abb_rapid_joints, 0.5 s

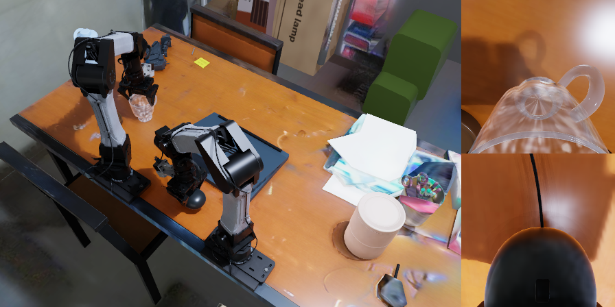R joints 75 89 51 -56 0 -17, 58 -8 46, -1 -7 -100, 100 4 -2, 66. L joints 29 94 66 -63 1 9, 243 365 87, -1 -1 -100, 34 -94 1, 80. Camera -383 -480 1014, 51 37 -77, 59 -81 0
T_ROB_R: MoveAbsJ [75.4,88.6,50.9,-56.1,0.4,-17.1], vmax, fine, tool0;
T_ROB_R: g_MoveTo 66.4;
T_ROB_L: MoveAbsJ [29.3,93.9,66.1,-63.2,0.5,9.3], vmax, fine, tool0;
T_ROB_L: g_MoveTo 79.8;

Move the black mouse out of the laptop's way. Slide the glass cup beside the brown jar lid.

T_ROB_R: MoveAbsJ [76.2,91.0,47.2,-46.8,0.3,-18.9], vmax, fine, tool0;
T_ROB_R: g_MoveTo 54.2;
T_ROB_L: MoveAbsJ [29.1,94.3,65.5,-61.3,-0.1,11.0], vmax, fine, tool0;
T_ROB_L: g_MoveTo 68.9;
